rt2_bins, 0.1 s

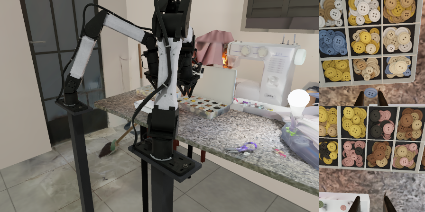R 336 -128 93, 25 5 -97, 3 -100 -5, 25. L 357 82 73, 21 0 -98, 1 -100 1, 14. Camera -407 -710 391, 66 67 -35, 71 -70 0

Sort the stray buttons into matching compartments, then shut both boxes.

0 123 133 128 128 130 129 189 132 132 128 129 127 128 228
